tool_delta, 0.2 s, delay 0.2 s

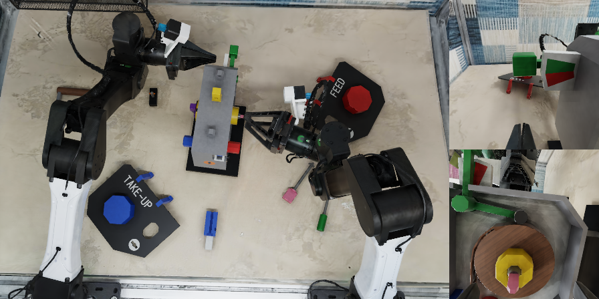R 66 883 342, -92 2 39, 7 99 12, 81. L -27 860 487, 99 0 -13, -13 0 -99, 0. Camera 1002, 1 95 30, 100 -1 0

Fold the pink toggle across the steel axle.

R500489496502499498501
